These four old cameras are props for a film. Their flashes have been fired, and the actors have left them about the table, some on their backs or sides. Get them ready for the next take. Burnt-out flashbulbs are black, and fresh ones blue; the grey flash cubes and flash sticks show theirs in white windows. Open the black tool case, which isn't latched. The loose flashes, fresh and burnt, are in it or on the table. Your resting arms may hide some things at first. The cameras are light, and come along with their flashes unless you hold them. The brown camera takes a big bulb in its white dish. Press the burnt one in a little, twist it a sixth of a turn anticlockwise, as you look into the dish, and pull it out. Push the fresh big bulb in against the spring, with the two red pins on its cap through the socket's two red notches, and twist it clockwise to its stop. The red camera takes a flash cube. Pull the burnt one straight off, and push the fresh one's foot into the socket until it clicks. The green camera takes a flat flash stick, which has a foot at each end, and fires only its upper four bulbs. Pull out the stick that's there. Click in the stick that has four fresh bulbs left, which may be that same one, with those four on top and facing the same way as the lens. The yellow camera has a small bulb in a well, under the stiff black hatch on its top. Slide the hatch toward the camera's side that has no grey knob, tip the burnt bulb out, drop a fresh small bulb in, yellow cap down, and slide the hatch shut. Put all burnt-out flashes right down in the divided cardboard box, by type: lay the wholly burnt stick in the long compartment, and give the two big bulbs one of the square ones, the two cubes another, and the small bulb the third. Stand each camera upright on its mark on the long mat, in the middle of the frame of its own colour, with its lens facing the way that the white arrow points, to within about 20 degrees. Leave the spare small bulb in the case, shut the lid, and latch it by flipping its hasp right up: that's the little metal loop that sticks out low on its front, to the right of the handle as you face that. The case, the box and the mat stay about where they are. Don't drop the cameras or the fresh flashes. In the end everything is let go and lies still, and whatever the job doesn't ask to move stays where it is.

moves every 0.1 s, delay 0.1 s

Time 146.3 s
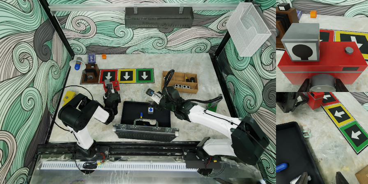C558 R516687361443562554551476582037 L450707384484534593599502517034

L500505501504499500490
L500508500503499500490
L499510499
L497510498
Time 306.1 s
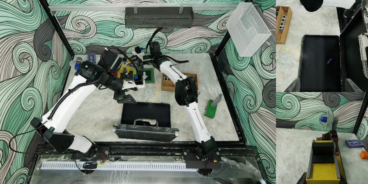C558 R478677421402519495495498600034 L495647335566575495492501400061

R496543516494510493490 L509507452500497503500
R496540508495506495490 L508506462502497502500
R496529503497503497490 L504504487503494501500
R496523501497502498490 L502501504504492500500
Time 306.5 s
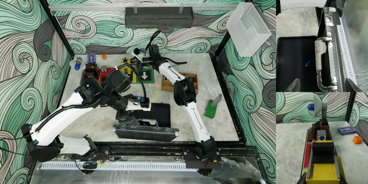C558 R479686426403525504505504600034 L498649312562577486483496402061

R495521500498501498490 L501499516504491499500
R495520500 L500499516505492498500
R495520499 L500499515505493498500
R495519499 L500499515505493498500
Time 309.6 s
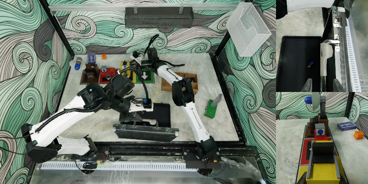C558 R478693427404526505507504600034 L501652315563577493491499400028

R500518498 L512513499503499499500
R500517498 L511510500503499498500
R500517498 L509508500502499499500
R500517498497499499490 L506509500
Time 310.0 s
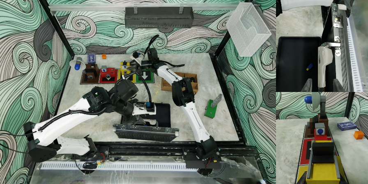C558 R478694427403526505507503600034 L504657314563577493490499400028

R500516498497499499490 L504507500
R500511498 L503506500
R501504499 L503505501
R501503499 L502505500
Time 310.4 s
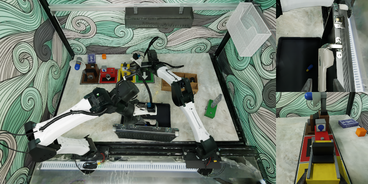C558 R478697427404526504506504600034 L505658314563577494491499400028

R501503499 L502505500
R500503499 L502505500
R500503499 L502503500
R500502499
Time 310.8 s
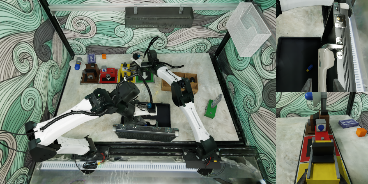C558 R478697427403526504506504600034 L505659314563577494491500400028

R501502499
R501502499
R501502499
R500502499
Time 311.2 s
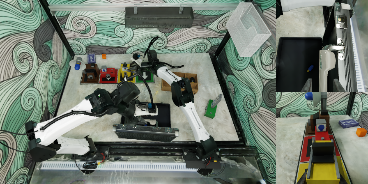C558 R478697427403526504505504600034 L505659315563577495492500400028

R500502499
R500502499
R501502500
R501502500
R501502500
R500502499
R500502499
R500502499
R501502500
R501502500
R501502500
R500502499
hold
R500502500499501499540 L499501500500500500472
R501501500499501499540 L499501500500500500472
R500498501501501500530 L499500500500500500490
R500494504503501501505 L499501500500500500491
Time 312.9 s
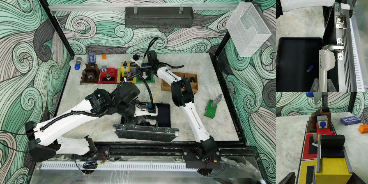C558 R478699426404527503505507600073 L505659314563577495492500400010

R500495504 L499501500500500500491
R499495503
R499495503
R499495503
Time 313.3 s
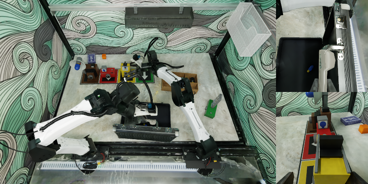C558 R478699426404527503505507600076 L505659314564577495491501400010

R499495503
R499495502
R501493501
R502492500
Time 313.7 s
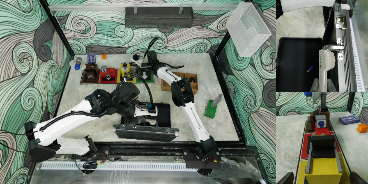C558 R478700426404528504506507600076 L505659314564577495491501400010

R504491500502499502500
R506487499503499502500
R511483498503498502500
R517479497502498502500
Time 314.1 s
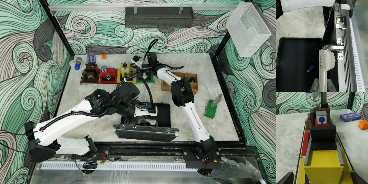C558 R479703426404528504506508599076 L505659314564577495491501400010

R522463501505499503500
R526451504507500504500
R531445501507504502500
R536446497505508500500
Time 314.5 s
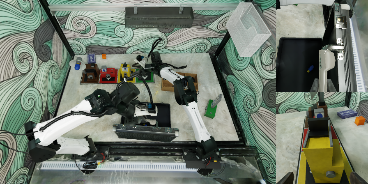C558 R486701426405529506510510599076 L505659314564577495491501400010

R539458488502513498500
R539467486501517496500
R542479480499520495500
R545484478498522494500
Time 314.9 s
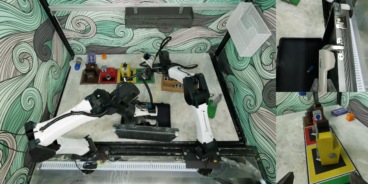C558 R497694421407534515520513597076 L505659314564577495491501400010

R553489473496525493500
R559489470495528492500
R564491466494530491500
R567493464493531490500
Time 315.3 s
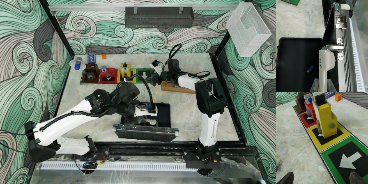C558 R516696404419548533547520586076 L505659314564577495491501400010

R569494463492533490500
R571497461490534489500
R571499457488535490500
R571501455487536490500
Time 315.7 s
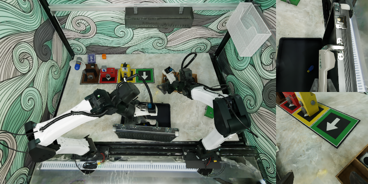C558 R538695388438560551573520565076 L505659314564577495491501400010

R571503452487536490500
R570505450487536491500
R570508448488536491500
R570511447488536492500
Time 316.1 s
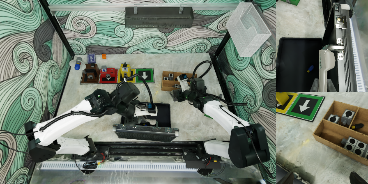C558 R559693372464569563592518534076 L505659314564577495491501400010

R571514447489536492500
R571514447489535492500
R570513448490535492500
R569511449490534493500
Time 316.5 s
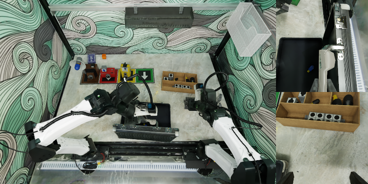C558 R581694355492575566599513498076 L505659314564577495491501400010

R564506456493532494500
R558502461496529494500
R541506474498520495500
R529510485500512496500
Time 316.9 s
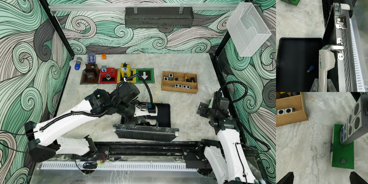C558 R599694342516576563594508467076 L505659314564577495491501400010

R518521490498506498500
R513526493497503499500
R507514499
R503502504
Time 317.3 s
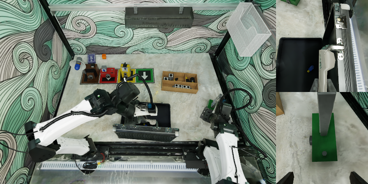C558 R606701335526578557589504454076 L505659314564577495491501400010

R501494508504498499500
R500494507503498499500
R500495506502498499500
R500496505
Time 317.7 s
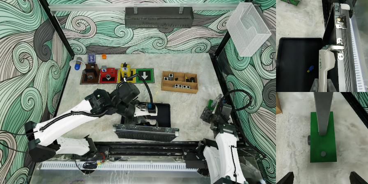C558 R607703335526578557589504454076 L505659314564577495491501400010

R500496504
R500496503
R500497502
R500497502
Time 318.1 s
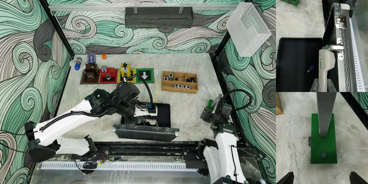C558 R607703336526578557589503455076 L505659314564577495491501400010

R501497501
R501497501
R501498501
R501498501
R501497501
R500497501
R500498501
hold
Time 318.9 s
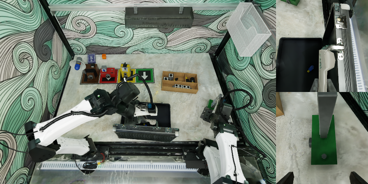C558 R607702336526577558589504455076 L505659314564577495491501400010

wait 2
L501499503499501500491
L501499507499502500491
L502498514499503500491
L503498520499503500491
L503499530
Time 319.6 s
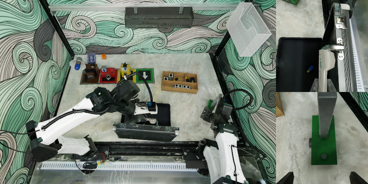C558 R607702336526577558589504455076 L505659316564577492491497400010

L504500538502503499491
R500499501501500500500 L504503546504502499491
R501498503502500500500 L505505550505502499491
R502501504503500499500 L505509550505502500491
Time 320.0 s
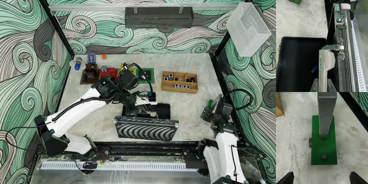C558 R607702336526577558589504455076 L506660326564576488491492401010

R502504504504500498500 L505512551505502500491
R502510502505500498500 L505516549504501500491
R502518499504500498500 L505518547503501500491
R502521498503499498500 L505522545
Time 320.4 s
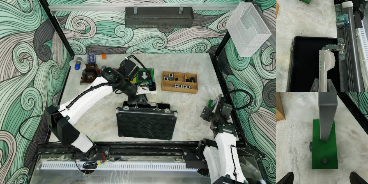C558 R608703337527575561589504455076 L508664340564576488491492401010

R503518500504499498500 L505524544
R503516502504499498500 L505526542502501500491
R503515502505499498500 L505528539
R503514503504499498500 L505530536500501500491
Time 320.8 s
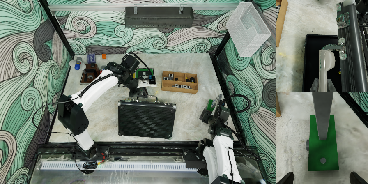C558 R608707337528573563589505455076 L509670352564576488491492401010

R504513503503499498500 L505531534
R503511504503499498500 L505532532500501500491
R503511504 L505532530
R503511504 L505533528501501499491
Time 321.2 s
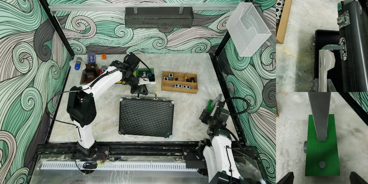C558 R609710338528570565589505455076 L509681363564576487492489401010

R503511504 L505534527501501499491
R503512503500500499500 L504535524
R502512502 L505537523501501499491
R502510501499500499500 L504538519501501499491
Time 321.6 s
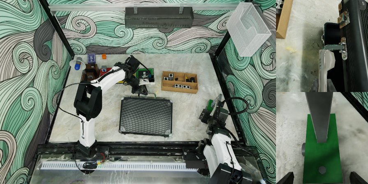C558 R610713340528570565589505456076 L510695370563576484492486401010

R501509501 L504539516500501499491
R501509499 L504536513
R500509498499499500500 L503532510500500499491
R500509496 L502526507
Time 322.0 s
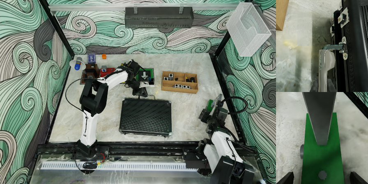C558 R611715341528571565589505455076 L510707373562576482492483402010

R499507496 L501522505500500499491
R499506496 L501514504
R499507496 L501508504
R499507495 L501505504
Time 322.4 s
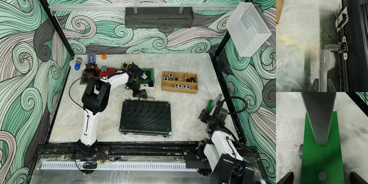C558 R611716341528571564589505456076 L510713374562576481492482402010

R499506496 L501505504
R499504497 L501505504
L501505504
L501505504
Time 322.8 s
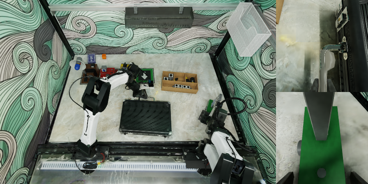C558 R611717340528572564590504456076 L510713374562576481492482402010

L501505504
L501505503
L501505503
L501504503
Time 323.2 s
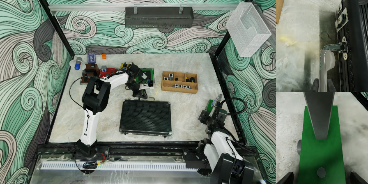C558 R611717340528572564590504456076 L510713374563575480492481402010

L501504503
L501504503
L501504503
R500500500500501500460 L501504503502501501517
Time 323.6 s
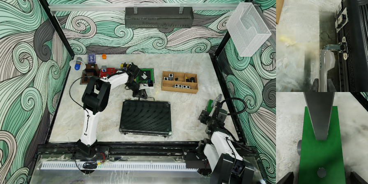C558 R611717340528572564590504456076 L510713374564575480492481402010

R500501500500501500460 L500504503502501501517
R501500500500501500479 L500503503502500502514
R501500499500501500485 L501494504503500500500
R501500499500501500485 L502489504504500499500
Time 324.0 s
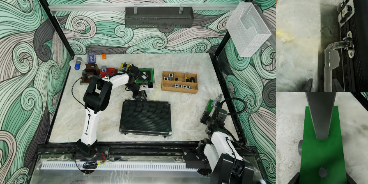C558 R611717340527572564590505456052 L510717373562576479492479403025

R501501499499501500485 L501489505504500499500
L501489504503500499500
L500490503
L499488502
L498487501502501500500
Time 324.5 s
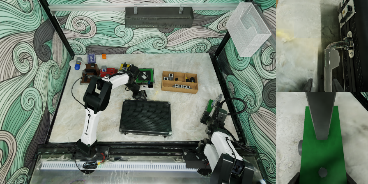C558 R611717340527572564590505456052 L509717374562576479492480402026

R500501499 L495486500
R500502498 L492485499499501500500
R500501497498500500490 L488480497497501500500
R499501497 L484476496495500500500
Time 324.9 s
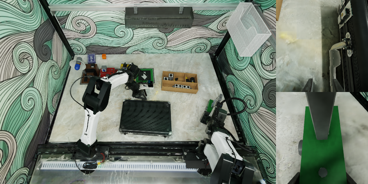C558 R611717340528572564589505455052 L509714374561577481491483402026

R499499496497500501490 L486463502498500496500
R498497495496500501490 L489453506501500492500
R498492496497499501490 L485453513504499485500
R499488497497499501490 L480458517505498478500
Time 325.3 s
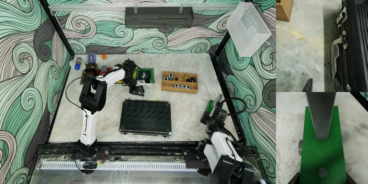C558 R611717339528573563589504455053 L505706378563576483492485401026

R497488495496499501490 L461475521506494472500
R496487494495499502490 L447491522507492467500
R496472500498497500490 L443506516508492466500
R496456506500495499490 L448510514511493466500
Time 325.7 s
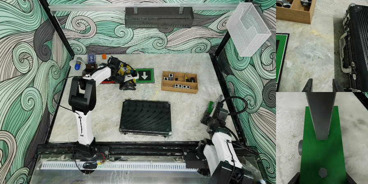C558 R610715337527576559589504454053 L489701386579561495500492400026

R484449515501486499490 L463509505510495471500
R472450521500478499490 L472508499508497475500
R451457527498466499490 L489505496505500482500
R436461531496457499490 L499503495501502487500
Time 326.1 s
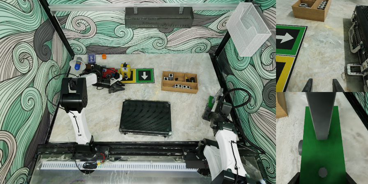C558 R606702341521577561594502465053 L473705389590542508509500400026

R427462536498452500490 L504502494499502491500
R425461538501450500490 L504502494497502492500
R425465540505449501490 L504504493496502493500
R424465542508448502490 L503505492495501494500
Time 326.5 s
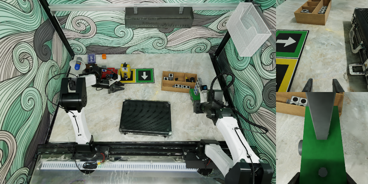C558 R585694353494582557600500510053 L473704390592537509508504400026

R423473543508448503490 L502505493495501495500
R422476544510447504490 L501503495496500497500
R421482544510447506490 L500501498498500498500
R420486541509447508490
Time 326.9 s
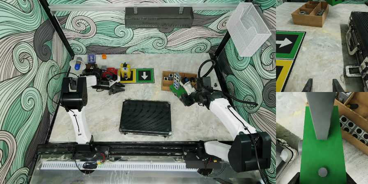C558 R567693365472584547587502549053 L473705388594533507507501400026

R418491538508447509490
R416494534506447511490
R416497529505449513490
R417501523503451514490
